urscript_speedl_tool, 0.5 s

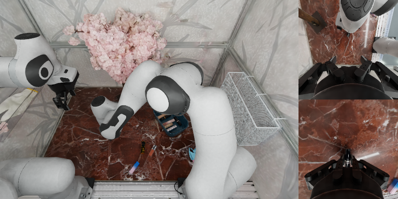R -242 849 432, 1 100 0, 95 -1 -32, 20. L -389 544 449, -2 100 1, 2 1 -100, 85. Camera 872, -1 76 65, 100 1 0

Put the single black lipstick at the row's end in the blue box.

speedl(in_tool([0.007, 0.010, -0.067, 0.00, 0.01, 0.06]), a=5) # right
rq_move(254) # right
speedl(in_tool([0.000, 0.000, 0.000, 0.00, 0.00, 0.00]), a=5) # left
rq_move(0) # left
